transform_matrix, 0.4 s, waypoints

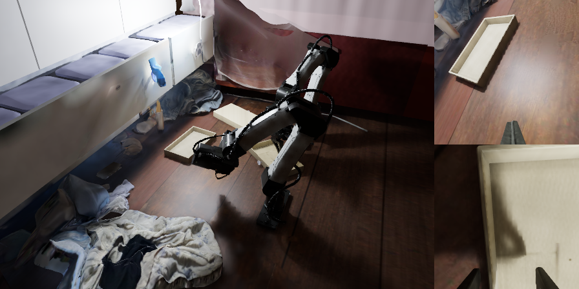R 39 -57 37, -21 20 -96, 69 73 1, 50. L 248 200 110, 49 -71 -51, -86 -31 -40, 0. Camera -162 1102 851, 34 -76 -56, -91 -40 0
right matrix: -0.697 0.687 -0.206 0.039 0.656 0.727 0.203 -0.057 0.289 0.006 -0.957 0.037; gripper: 0.050
left matrix: -0.125 -0.862 0.492 0.248 -0.633 -0.313 -0.708 0.200 0.764 -0.400 -0.506 0.110; gripper: 0.000

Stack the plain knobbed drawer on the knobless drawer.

right matrix: -0.699 0.694 -0.175 0.046 0.677 0.720 0.150 -0.068 0.230 -0.013 -0.973 0.024
left matrix: -0.138 -0.860 0.491 0.245 -0.613 -0.316 -0.724 0.196 0.778 -0.401 -0.483 0.121
